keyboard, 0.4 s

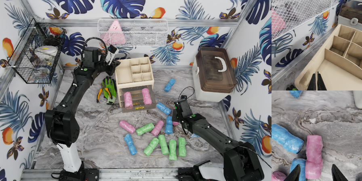R 264 854 409, 11 81 57, 99 -2 -15, 53. L -93 648 617, 64 44 63, 69 4 -72, 5. Camera 944, 1 83 56, 100 -1 0

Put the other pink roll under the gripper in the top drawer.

-
